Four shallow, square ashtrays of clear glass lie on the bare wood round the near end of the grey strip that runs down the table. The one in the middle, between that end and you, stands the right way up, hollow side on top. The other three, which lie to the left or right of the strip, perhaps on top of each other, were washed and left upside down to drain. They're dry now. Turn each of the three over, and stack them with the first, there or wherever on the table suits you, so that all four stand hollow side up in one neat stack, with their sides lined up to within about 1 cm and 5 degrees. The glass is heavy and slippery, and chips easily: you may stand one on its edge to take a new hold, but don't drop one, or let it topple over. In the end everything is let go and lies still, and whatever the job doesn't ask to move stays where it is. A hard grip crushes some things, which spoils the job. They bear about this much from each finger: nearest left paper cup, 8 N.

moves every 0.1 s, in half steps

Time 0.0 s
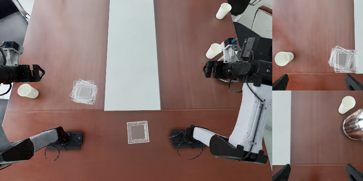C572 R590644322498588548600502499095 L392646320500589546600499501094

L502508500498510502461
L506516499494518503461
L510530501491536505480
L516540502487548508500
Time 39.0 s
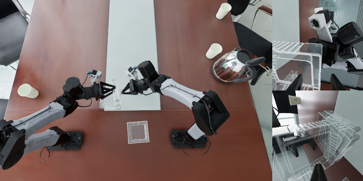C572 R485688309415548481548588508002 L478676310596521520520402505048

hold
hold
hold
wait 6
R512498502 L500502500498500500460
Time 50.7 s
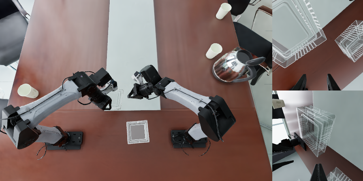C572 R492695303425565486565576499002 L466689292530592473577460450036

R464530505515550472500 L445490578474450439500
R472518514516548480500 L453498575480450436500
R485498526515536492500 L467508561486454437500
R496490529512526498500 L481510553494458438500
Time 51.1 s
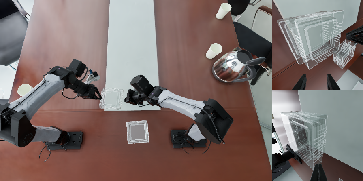C572 R488700301432574500573567492002 L455692302555580476578440481036

R499484526510516501500 L497508541501468445500
R498482518508510503500 L505504536506472453500
R498480514506506503500 L513492526510484464500
R497480510506504503500 L515482520509492473500
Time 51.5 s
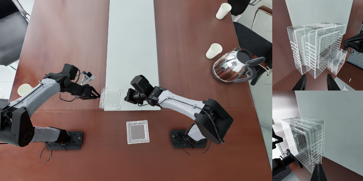C572 R488701303434575505574566488002 L452698306572568486568427495036

R497480508506502503500 L514476516510496481500
R497482506504502503500 L511478511506498483500
R496486502 L507482507504498487500
R496492502 L506484503502500488500
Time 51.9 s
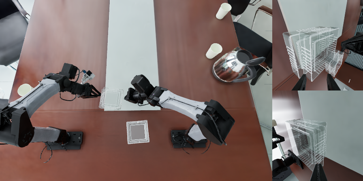C572 R488699304433574507573567489002 L453696308575565488564424494036

R496496501 L504488501503500490500
R496496501 L504492499501500494500
R496496501 L502496500
R496496501
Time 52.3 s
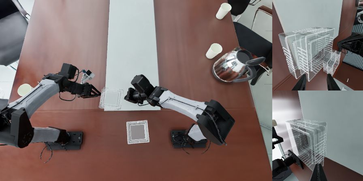C572 R488699304433574508573567489002 L454695308578562489562422494036

R496496501
R496496501
hold
hold
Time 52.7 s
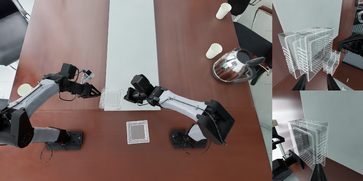C572 R488699304432573508573568489002 L454695308578562489561421494036

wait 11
R502510500 L502512504
R504518499 L505524507
R504518499 L505524505
R502524500 L505532505
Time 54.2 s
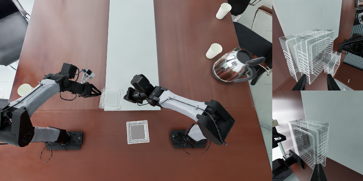C572 R487698305432573508572568489002 L454696309578562490561421492036

R504530499 L504532503
R504536498 L506534503496502502500
R505538495 L506530501
R505536495 L506528499
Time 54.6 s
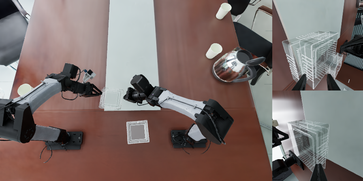C572 R487699305432573508572569490002 L454699311578562490561421492036

R503534496 L508528497
R503534496 L507530493
R503534496 L507530493
R505532495 L505524493
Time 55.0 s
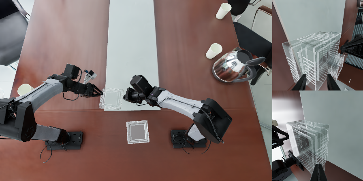C572 R486701305432572508572569490002 L455701311578561490561421491036

R507528495 L503520496
R507526495 L503516496
R507526493 L503516494494498503500
R509526493 L501516492492498503500
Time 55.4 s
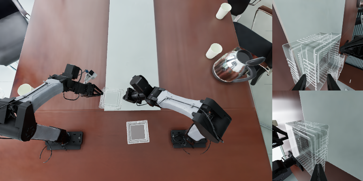C572 R486702305432573508572569490002 L456701311578561490561421491036

R507524495 L501516492492500503500
R504514498 L501514494494500503500
L501508496
hold
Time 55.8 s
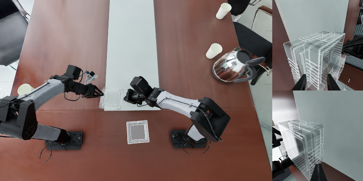C572 R487704304432573507573568489002 L456703310578562489562422493036

hold
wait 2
R496502501 L506500499
R490504501 L514502498
R482502502 L522500497
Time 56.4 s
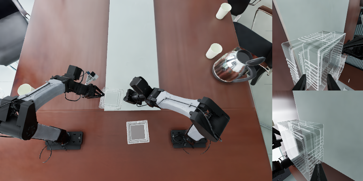C572 R487705304433573507573568489002 L457704310577562488562422493036

R474498505 L526498499
R471488510 L524496501
R468478514504502503500 L523494503
R460474515505502505500 L505492505
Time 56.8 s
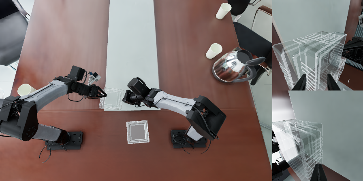C572 R485707303435576507575565487002 L460704309577563488563423495036

R448472517505502505500 L491488505
R434470519505500509500 L479488507503500496500
R426464518508498513500 L471486506503502496500
R424462518508498515500 L468484502505504493500
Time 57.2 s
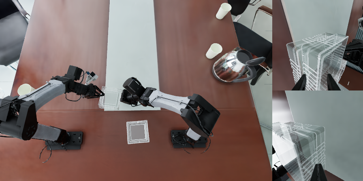C572 R481709304438578507577562486002 L455705310576564490565424497036

R424460518508498515500 L468482502505506493500
R424460520508498515500 L468480502505508491500
R424460520508498515500 L470478502503508492500
R438462516508498515500 L492468497503512490500
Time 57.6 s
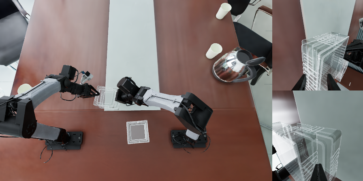C572 R474709306438578507577563486002 L449705311575566491565425496036

R449464515506498513500 L511456493503514490500
R459466511506498513500 L525448491503512496500
R461468511506498515500 L529444492504510503500
R463470511508498515500 L533436492505508509500
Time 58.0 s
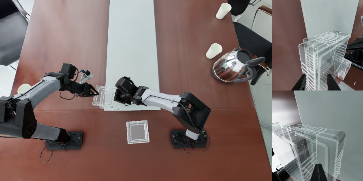C572 R473709306438578507577562486002 L448704311570571489571430491036

R463472511508496515500 L535430491506506513500
R463476511508496515500 L539428491504504514500
R463478511508496515500 L543432488502504514500
R463480511508496515500 L547434490502504518500
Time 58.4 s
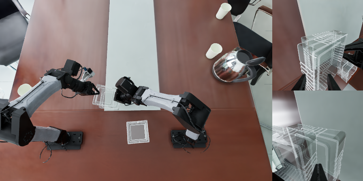C572 R473709306438578507577562486002 L450698311556582491582443488036

R465480511508496515500 L553436489503504522500
R465480511508496515500 L557440489505502524500
R467482510508496515500 L559444490505502524500
R469482510508496515500 L559452490505500524500
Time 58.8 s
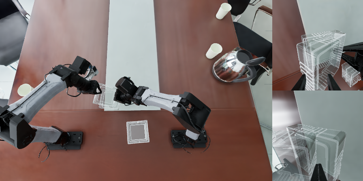C572 R473709306438578507577562486001 L453692311536593494592464485036

R471482510508496515500 L558460493503500522500
R471482510508496515505 L552474495500498512500
R473482510508496515505 L552478495499500504500
R473484510508496515505 L552478495500500500500
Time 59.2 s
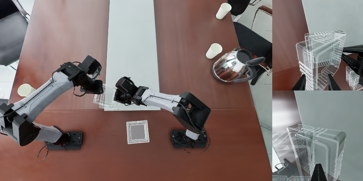C572 R473709306438578507577563486001 L455690311519598496597480485037

R475484509508496515505 L556476495500502500500
R479484509508496513505 L558476495500502500500
R481486507506496513505 L560480496500502498500
R481486507506496511505 L558484497499500496500
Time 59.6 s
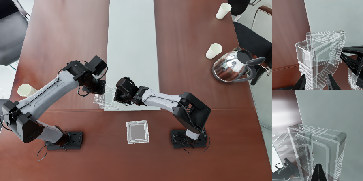C572 R473709306437577508576564486001 L457687310509600498598491485037

R481486507506496511505 L552488497499502490500
R481486507506496511505 L550490498498502484500
R481486507506496511505 L548492498498502482500
R481486507506496511505 L548492498498502482500
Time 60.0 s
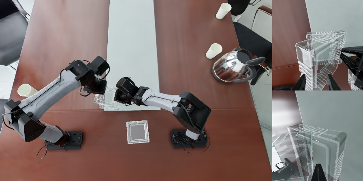C572 R473709306436577508576564486000 L458687310507600498599493486037

R481486507505496509506 L548492498498502482500
R481486507505496509506 L548492498498504482500
R481486507505498509506 L548492498497504480500
R481486507505498509506 L548492498497504480500
R489488506506498511506 L556490497498504488500
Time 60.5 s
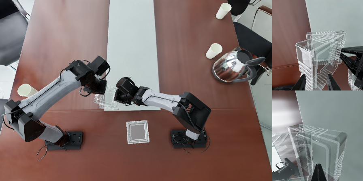C572 R473709306436577508575564486000 L458687310506600498599493486037

R497492504506498515506 L564488496499502496500
R501494504506498515505 L570486495498502500500
R504494503506498513505 L572488495498502498500
R510494501503498510506 L568490493497500494500
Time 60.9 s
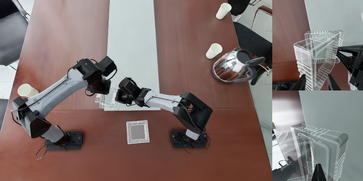C572 R473709306431572509571569488000 L461685310499600499599501485037

R514496500503498508506 L564494494497500492500
R520496499503498506506 L560498492497500490500
R526496497502498504505 L554500493497498490500
R524496495500498502505 L550502494494498489500
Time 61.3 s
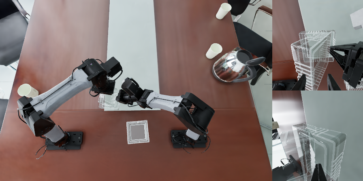C572 R474709306428568510568573489001 L467682309499600500599501485037

R524496495500498500505 L546504494494498489500
R518496498500498498505 L534506496495498491500
R518496498500498498505 L532506496495498491500
R518496498499498496505 L531506494495498491500
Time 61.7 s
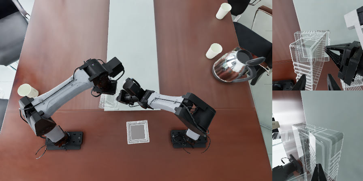C572 R475709306427568510567574490001 L469682309501600500599499486037

R518496498499498496505 L533504494495500491500
R518496498499498496505 L534504496495500491500
R516496498499498496505 L532504496494500489500
R516496498499498496505 L526506497495500491500
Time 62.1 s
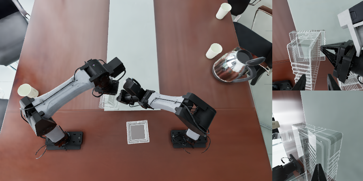C572 R476709306427568510567574490001 L472681308504600499599496486037

R516496498499498496505 L520506497495500495500
R514496496498500496505 L516508498
R508496497498500498505 L508508499
R502496498500500500505 L504508499
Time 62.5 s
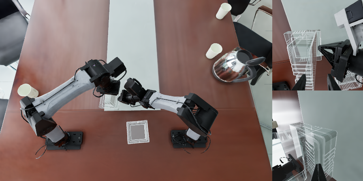C572 R478709305428569509568572489001 L475681308508600499599492486037

R500496498500500502505 L502508500
R498496500500500502505 L500508500
R498496500500500502505 L496508501
R496496502500500502505 L494508499
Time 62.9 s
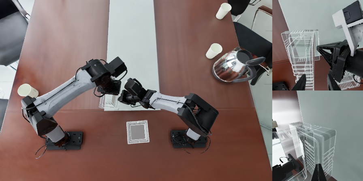C572 R478709305428569509568572489001 L476681308509600498599491486036

R496496502500500502505 L494508499
R496496502500500502505 L494508499
R496498502500500502505 L492508499
R496498502500500502505 L492508499
R496496502500500502505 L492508499
R496498502502500502505 L492508499
R496498502502500502505 L494508499
R496498502502500502505 L494508499
R498500502500500500505 L494508501
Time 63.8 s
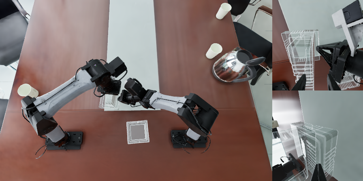C572 R478709305428568509568573490001 L476681308509600498599491486036

R500500500500500500505 L494508501
R500500500500500500505 L494506501
R500500500500500500505 L494506501
R502500500500500500505 L500508498498498500500
R504500499500500500505 L506510497498498496500
R504502499500500500505 L506510497
R504502499500500500505 L507510495498498496500
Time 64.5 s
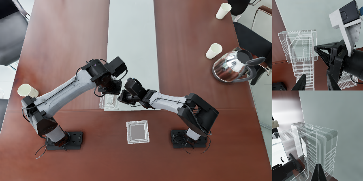C572 R478709305428568509568573490001 L477681308512599497598488487036

R504500499500500500505 L507510493498500496500
R504502498500500498505 L503510494
R504502498500500498505 L497510494
R504502498500500498505 L498510496
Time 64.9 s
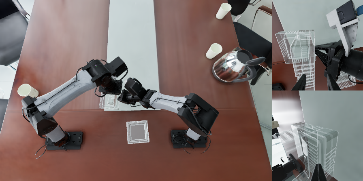C572 R478709306428568509567573490001 L478681307513599497598487487036

R504502498500500498505 L496510497
R504502498500500498505 L496510497
R504502498500500498505 L496510497
R504502498500500498505 L496510497
R504502498500500500505 L498510496
R502500500500500500505 L496510497
R502500500500500500505 L496510497
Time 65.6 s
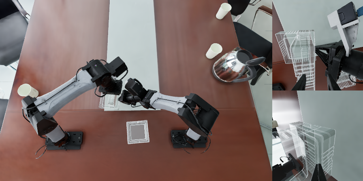C572 R478709305428569509568573489001 L478681307513599497598487487036

R498498502500500500505 L498510496
R498498502500500500505 L496510497
R498498502500500500505 L496510497
R498496502500500502505 L496510497
R498496502500500502505 L496510497
R498496502500500502505 L496510497
R498496502500500502505 L498510496
R498496500500500502505 L496510497
R496498501500500500505 L496510497
R496498501500500500505 L496510497
R496498501500500502505 L498510496
R496498501500500502505 L496510497
R496498501500500500505 L496510497
R496498501500500500505 L496510497
R498498500500500500505 L496510497
R498498500500500500505 L498510496
R508484499502502514505 L498504496500500500500
R516470498503504526505 L500498498502500498500
R518450496504502534505 L502492500501500496500
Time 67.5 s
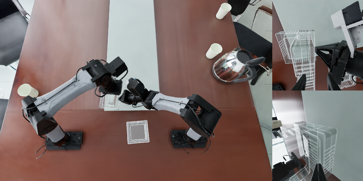C572 R480707305424564510564577490001 L478681307513599497598487487036

R512438498505502536505 L502488502503500494500
R498434500504500532505 L502488502503500494500
R496438497504500528505 L502488500503500494500
R498464496500500518505 L502470500503500494500
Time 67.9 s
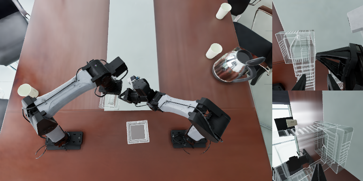C572 R479696306415551513551586493001 L478681307513599497598487487036

R503490494497500508505 L502452502503500494500
R505506495494500503505 L502442500501500480500
R509512495494502501505 L500438500500500468500
R509514495496502501505 L481456496495502462500
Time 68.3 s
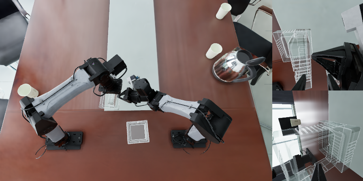C572 R479694305414549513548587493001 L479678307519598495597481488036

R507514495496502501505 L468458500499504458500
R506510497498502498505 L466462502500506452500
R502504500498500500505 L472466504501508445500
R502502502500500500505 L482466504502510439500
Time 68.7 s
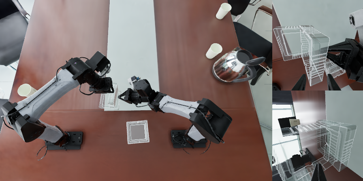C572 R480695305414549513548587492001 L470678307536593489593464494036

R502502500500500500505 L491466507506510435500
R502504500500500498505 L497462506507510432500
R500504498500500498505 L501458506509510432500
R500502498500500498505 L503458506511510432500
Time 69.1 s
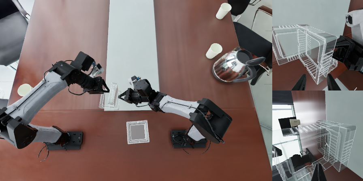C572 R480695305414549513548587492001 L466679308558580486581441498036

R500502498500500500505 L505460505511508432500
R500502500500500500505 L503462506511508432500
R500502500500500498505 L503462506513508432500
R500502500500500500505 L503464506514508434500
